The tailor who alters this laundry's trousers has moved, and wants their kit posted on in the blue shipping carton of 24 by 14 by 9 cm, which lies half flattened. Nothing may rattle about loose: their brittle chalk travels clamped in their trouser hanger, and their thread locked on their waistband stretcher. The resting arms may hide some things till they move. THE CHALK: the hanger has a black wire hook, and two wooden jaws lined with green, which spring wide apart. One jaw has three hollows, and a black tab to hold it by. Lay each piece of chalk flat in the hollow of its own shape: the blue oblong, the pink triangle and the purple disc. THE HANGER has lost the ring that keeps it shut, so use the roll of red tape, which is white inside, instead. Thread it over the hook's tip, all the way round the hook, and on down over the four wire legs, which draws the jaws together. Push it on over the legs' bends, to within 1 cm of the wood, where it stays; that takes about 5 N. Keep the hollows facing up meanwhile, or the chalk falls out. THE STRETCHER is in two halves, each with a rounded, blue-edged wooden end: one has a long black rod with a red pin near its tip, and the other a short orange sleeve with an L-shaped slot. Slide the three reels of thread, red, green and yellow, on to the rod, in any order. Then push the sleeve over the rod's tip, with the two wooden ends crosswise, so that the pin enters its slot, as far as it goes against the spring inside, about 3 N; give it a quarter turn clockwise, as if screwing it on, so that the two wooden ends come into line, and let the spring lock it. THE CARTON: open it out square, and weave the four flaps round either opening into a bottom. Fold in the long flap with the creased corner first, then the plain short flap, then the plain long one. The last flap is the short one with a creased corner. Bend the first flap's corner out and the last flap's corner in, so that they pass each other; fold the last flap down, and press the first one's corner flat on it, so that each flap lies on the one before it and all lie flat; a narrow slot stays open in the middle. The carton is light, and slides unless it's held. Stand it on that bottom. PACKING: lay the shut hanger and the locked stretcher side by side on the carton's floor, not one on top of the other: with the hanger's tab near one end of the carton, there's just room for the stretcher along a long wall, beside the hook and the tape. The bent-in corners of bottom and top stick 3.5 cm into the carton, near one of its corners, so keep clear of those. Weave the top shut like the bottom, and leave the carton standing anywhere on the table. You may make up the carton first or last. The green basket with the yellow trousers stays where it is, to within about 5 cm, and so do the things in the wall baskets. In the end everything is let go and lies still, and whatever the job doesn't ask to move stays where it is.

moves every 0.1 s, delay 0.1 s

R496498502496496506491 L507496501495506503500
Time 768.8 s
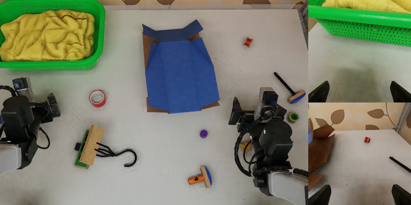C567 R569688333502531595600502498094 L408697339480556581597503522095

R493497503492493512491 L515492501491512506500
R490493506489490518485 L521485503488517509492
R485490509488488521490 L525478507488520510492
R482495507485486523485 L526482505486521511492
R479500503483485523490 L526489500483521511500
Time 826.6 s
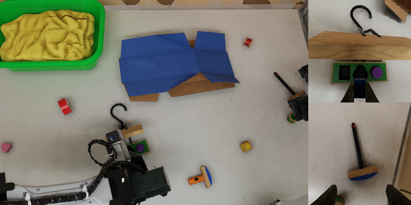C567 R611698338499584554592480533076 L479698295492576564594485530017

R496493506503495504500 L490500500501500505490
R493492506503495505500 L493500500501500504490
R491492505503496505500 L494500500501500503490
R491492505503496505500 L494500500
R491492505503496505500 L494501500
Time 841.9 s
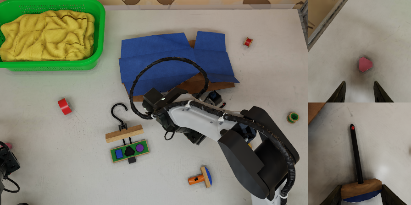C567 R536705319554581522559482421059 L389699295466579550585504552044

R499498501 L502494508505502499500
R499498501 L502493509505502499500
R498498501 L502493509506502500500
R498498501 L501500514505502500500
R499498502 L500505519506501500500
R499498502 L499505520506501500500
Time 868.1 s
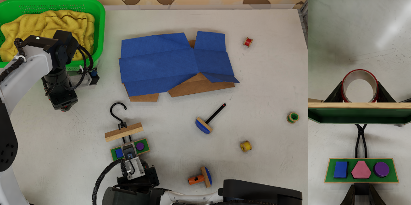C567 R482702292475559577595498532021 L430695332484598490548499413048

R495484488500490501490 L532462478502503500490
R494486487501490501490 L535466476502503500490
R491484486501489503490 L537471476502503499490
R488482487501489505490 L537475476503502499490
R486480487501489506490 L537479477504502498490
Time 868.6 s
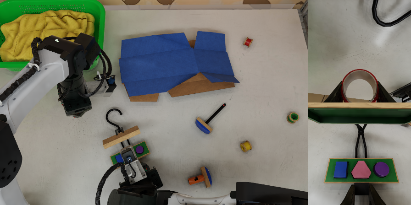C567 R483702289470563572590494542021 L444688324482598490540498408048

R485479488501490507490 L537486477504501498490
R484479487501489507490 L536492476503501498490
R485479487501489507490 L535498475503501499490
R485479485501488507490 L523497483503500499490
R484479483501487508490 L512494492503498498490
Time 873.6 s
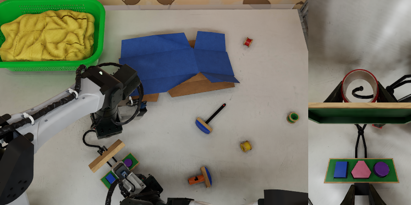C567 R478698278448563557573499568022 L463697312483598494534500406048

R497494501
R497494501
R497494502 L493502499500503499490
R497494501 L486505498499505498490
R497495501 L481507496499507497490
R497495501 L480503500502507495490
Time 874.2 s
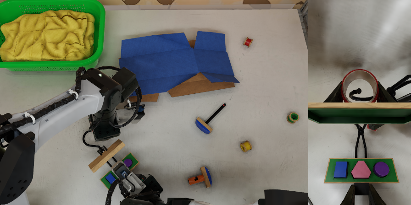C567 R478698278448563557573499568022 L459700310481598491533498406048

R497495501 L482496504504501494490
R497495501 L484493506505496495490
R497495502 L489493507505487496490
R497495502 L492495505504482496490
R497495501 L495495503503477496490
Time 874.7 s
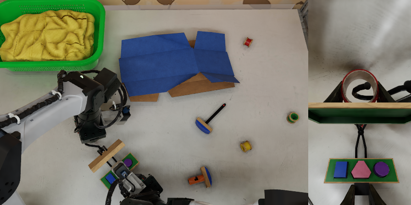C567 R478698278448563557573499568022 L451701310482598490538497408048

R498496501 L496494502503474496490
R498496501 L498494501503473497490
R498496501 L499494499503472497490
R498496501 L499493497502471497490
R498496501 L499493496502471497490
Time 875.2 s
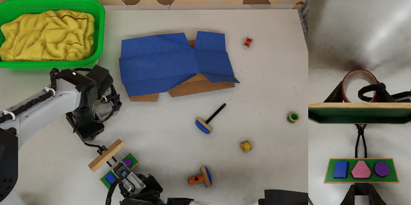C567 R478698278448563557573499568022 L448702310485598486564499423048

R498497501 L499493497502471497490
R498498501 L499493496502471497490
R498498500 L500493495501470498490
L500493495501470498490
L502493495501470498490
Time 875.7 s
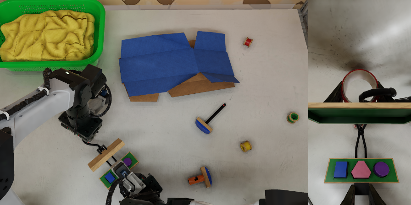C567 R478697278447562558574499568022 L447702309490598483586500450048

L502494495502470497490
L502494495502470498490
L502494496502470498490
L503495497502470498490
L503495497503470497490
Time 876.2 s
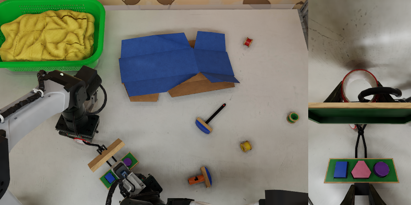C567 R478697278447562558574499568022 L446701307495598480598501482048

L504494497503470497490
L505494496503470497490
L506495496502470498490
L507495495502470497490
L507496495501470497490
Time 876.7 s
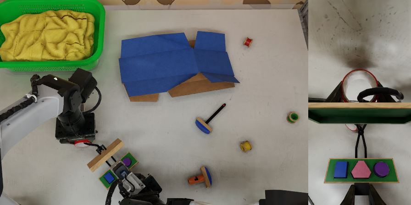C567 R477697278447562558573499568022 L447701305501598481599502517048

L508495495501470497490
L509496496501470498490
L509495496501470498490
L512495495502472497490
L516495494502473497490
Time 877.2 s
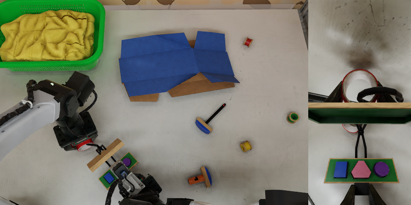C567 R477697278447562558573500568022 L448701303506598483586503550048

L522495494502480497490
L526496495501486497490
L527496494501491497490
L527496493501494496490
L527495490501497496490
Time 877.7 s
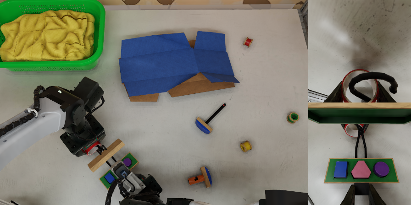C567 R478697278447562558574499568022 L454701301508599486575503566048

L524495489501497496490
R499498501 L523494484499498496490
R498497501 L525493479498500494490
R496496501 L527492475495501491490
R495495502501501503490 L527492472493501489490
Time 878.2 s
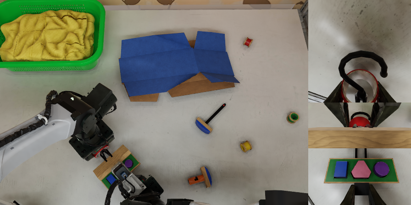C567 R479698277449564557573497568022 L460700299506599490573502568048

R495494502502501504490 L525494470490501488490
R495494502502501504490 L524495470489501488490
R495494503502501504490 L522494472488501488490
R495494503501501504490 L521494473489501489490
R496494503501501503490 L518494475490501489490
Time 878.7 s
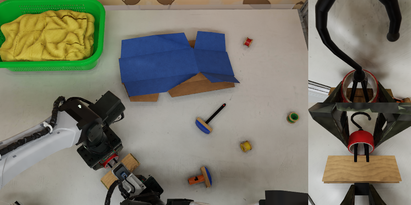C567 R479698277449564557573498568022 L467700291515597481574502567048

R496495502501501503490 L518495476490501490490
R496495502501501503490 L514495481492501491490
R496494503502501503490 L512495483493501492490
R496494503502501503490 L512495483493502492490
R495494503502501503490 L511495483493502493490
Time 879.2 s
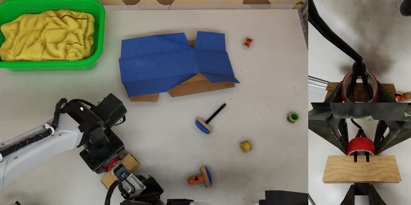C567 R479698277449564557573498569022 L469700289518596478574502567048

R495494503502501504490 L511494483493502493490
R495494503502501504490 L509495487496501495490
R495494503502501504490 L507496490497500496490
R495494503502501504490 L505496493499500497490
R495494503502501504490 L506496493499501497490
R495494503502501504490 L504497495501501498490
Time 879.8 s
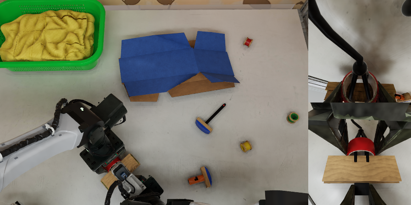C567 R479698277449564557573498569022 L469700288518596478573502568048

R496494503502501503490 L502498498502501499490
R496494503501501503490 L501498501504500500490
R496495503501501503490 L500499502504500501490
R496495503501501503490 L501499501503500500490
R497495502501501503490
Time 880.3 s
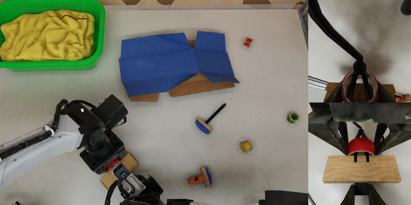C567 R478698277448564557573498568022 L469699289516597480573502568048

R497495502
R497495502 L502499501
R497495502 L502499501
R497496502
R497496502
R497496502
R497496502
R498496502
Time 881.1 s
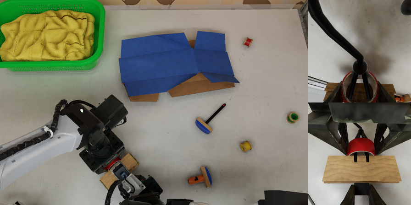C567 R478698277448563557573498568022 L469699289516597481573501568048

R498497502
R498497501
R498497501
R498497502501500502514
R498496502501500502514
R498497501501500502512
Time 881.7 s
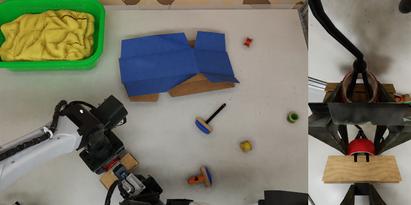C567 R477697278447562558573500568028 L469700289516597482573500568048

R504505499499499497500 L501498497
R507508498498499495500 L503497496
R508510497498499494500 L503497495497500498490
R515501488498499494500 L506496495498507498490
R524492479498499493500 L509496495499514498490
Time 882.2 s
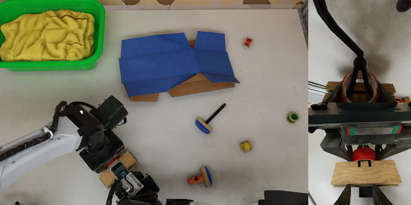C567 R475694279444558560574502567034 L468700290515598484573499568048

R526491480498499493500 L509496495499515498490
R538501482493502489500 L510495498500519498490
R550518486489506484500 L510493502502522498490
R559530492484510482500 L512492503503526498490
R562535497480513483500 L511492503504528498490
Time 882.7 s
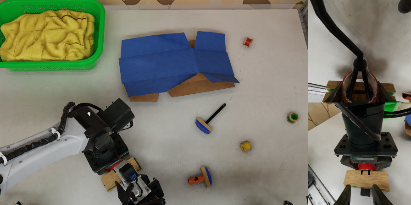C567 R479680275440551562577514563034 L472700288514597482585498552048

R565540503478515483505 L509493504504529499490
R567545505476516482505 L508493504505529500490
R556546498480510481505 L505494505504521501490
R557547494478508481500 L504494505504521501490
R559548493476509481500 L504494505504523501490
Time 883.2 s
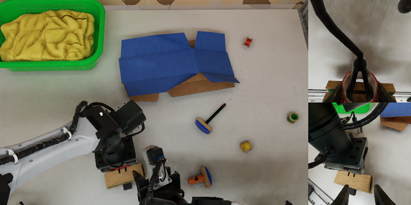C567 R490678281450559564586529541040 L477700288511598482597493522048

R566546496473512482500 L507493505505526500490
R567545495472513483500 L509493505506528500490
R556546488476507482500 L505494506504521500490
R556547485474507482500 L504494507504521501490
R559547484472508483500 L505494507505523501490
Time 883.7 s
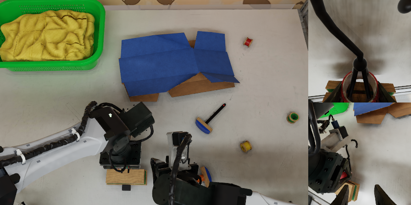C567 R501679287458566562590538520040 L480699287508598483600491496048

R565545487469512484506 L507493506506527501490
R566543486468513486505 L509493506506529500490
R564544482466512486500 L508493506506529500490
R562543478465511488500 L508494508506529500490
R560541475464511490500 L508494507506529500490
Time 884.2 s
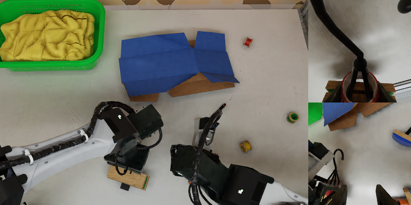C567 R516681295469576557590542492045 L484698287505599486593491466048

R557537473463511492500 L509493508506529500490
R553534471462511494500 L509493508506530500490
R549531470462510496500 L509493508506530500490
R544528468462509498500 L509493508507530500490
R542528466461509499500 L509493508507530500490
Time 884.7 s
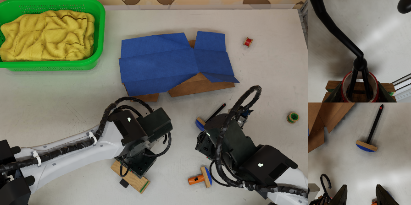C567 R535685303480586547582541460045 L487698286503599489576491436048

R539527463460509501500 L510493508507530500490
R536525462460509503500 L510493509507529500490
R533522461460509505500 L511493509507529500490
R529520460461510507500 L511493509507529500490
R526518460461511509500 L511493509507530499490
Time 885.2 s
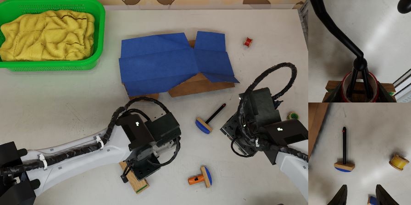C567 R553688309488594531568531434045 L491697286501600494550494414048

R522516458461511511500 L511494509507529499490
R509514455466506511500 L509494510506522500490
R503512454467505512500 L509501511506516499490
R500510453468505513500 L507507511505511499490
R501509455468507513500 L506511510504509499490
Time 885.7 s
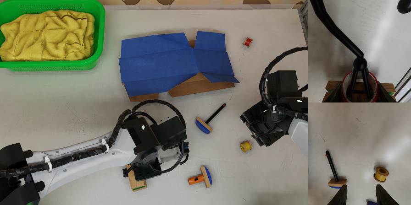C567 R565690313489598518554521419045 L493698286501600497525497403048

R498508454470506513500 L504513509504507500490
R490510452472504513500 L502511508503505501490
R486511451473503513500 L501508507503503501490
R484513452473502513500 L501505507503502500490
R484513453473503514500 L500505507503502501490
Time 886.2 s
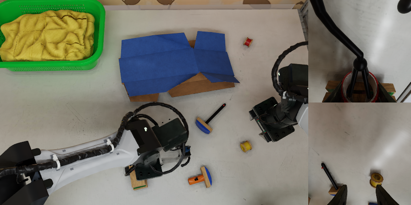C567 R571692314489599511546515413045 L494701286501600498520498402048

R484513454474503514500 L500506507503502501490
R484512454475504514500 L500506507503502501490
R482508455476503513500 L500505507503502501490
R481506455478502513500 L500503506502502501490
R479504456478501513500 L499502506502501501490
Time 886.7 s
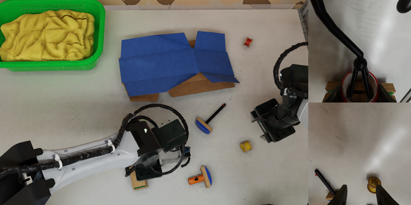C567 R573695313488599507543511411045 L494703287502600499519498402048

R479504456478501513500 L499502506
R479504456478501513500 L499502506502501501490
R479504456478501513500 L499502506502501501490
R479503456479501513500 L499502506
R479503456479501513500 L499502506
R481502457480501511500 L499502506
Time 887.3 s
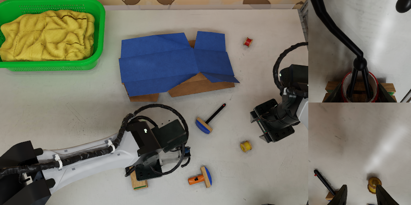C567 R572696313486599506543511410045 L494703287502600499519498402048

R482502457480501511500 L499502506
R482502457480501510500 L500501505
R482502457480501510500 L500501504
R483502456480501510500 L500501504
R483502456480501510500 L500501504
R483502456480501510500 L500501504
R483502456480500510500 L500501504
R483502456480500510500 L500501504
R482502456480500510500 L500500504
R483502456480500510500 L500500504
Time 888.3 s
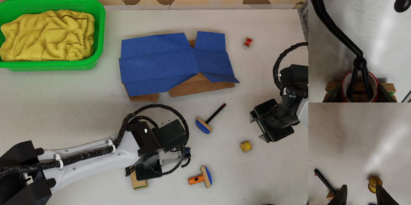C567 R572696313486599506543512410045 L494703287502600499518499402049

R483502456480500510500 L500501504
R483502456480500510500 L500501503
R482502456480500510500 L500500503
R483502456480500510500 L500500504
R484502458480501510500 L500500504
R485502458480500509500 L500500504
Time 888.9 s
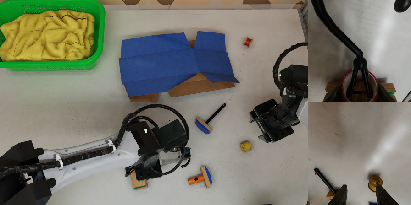C567 R572696313484599506542512410045 L494703287502600499518499402049

R485502459481500509500 L500500503
R486501460481500508500 L500500504
R486501460482500508500 L500500503
R486501460482500508500 L500500503
R486501460482500508500 L500500503
R486501460482500508500 L500501503
R487501460482500508500 L500500503
R488501461482500507500 L500500503
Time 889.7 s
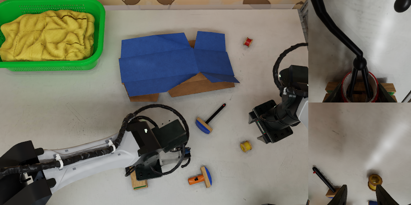C567 R571696312482598504542511410045 L494703287502600499518499402049

R490501464483500505500 L500500503
R491502467484500504500 L500500503
R492501468485500504500 L500500503
R492501469486500504500 L500500503
R492501469486500504500 L500501503
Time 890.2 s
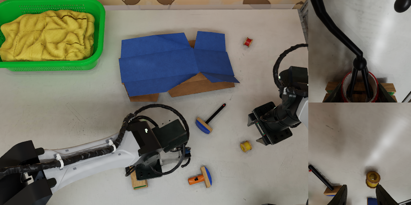C567 R570696310480598501542510410045 L494703287501600499518499402049

R492501469486500504500 L500500502
R492501469486500504500
R493501469486500504500
R493501469486500504500
R493501470486500503500
R494501472487500503500
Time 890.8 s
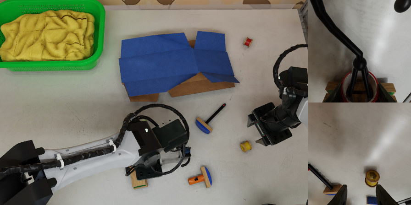C567 R569696310479598500542509410045 L494703287501600500518500402049

R494501472487500503500
R494501473488500503500
R494501473488500503500
R495501473488500503500
R495501473488500502500
R495501474488500502500
R495501474488500502500
R495500474488500502500
R495501474488500502500
R495501474488500502500
R495501474488500502500
R495500474488500502500
R495501474488500502500
R495501475489500502500
R495501477489500502500
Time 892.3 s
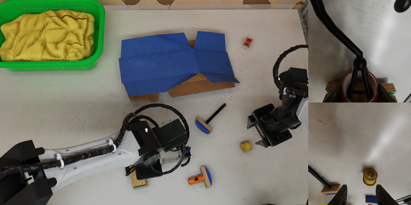C567 R569696308479598498542507409045 L494703287501600500518500402049

R495500478490500502500
R496500479490500502500
R496500479490500502500
R496500479490500502500
R496500479490500502500
R496499479490500502500
R496499479490500502500
R496500480491500502500
R496500480491500502500
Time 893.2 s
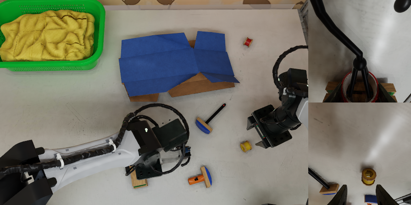C567 R569696308479598497542506409045 L494703287501600500518500402049

R496500480491500502500
R493508480491500502500
R491514480491500502500
R491516481491500502500
R491514485492500502500
R491512487494499501500
R491511487494499501500
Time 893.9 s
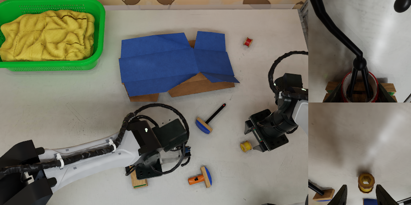C567 R568701306478597494541504409045 L494703288501600500518500402049

R492510486494500501500
R493509486494500502500
R493509485493500502500
R493509485493500502500
R493507485493500501500
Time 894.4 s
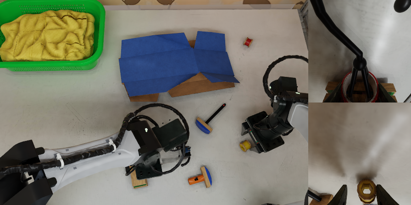C567 R567705306478597495541505409045 L494703288501600500518500402049

R494505485493500501500
R494502485493499501500
R495501484493499501500
R495501483493499501500
R495501483492499501500
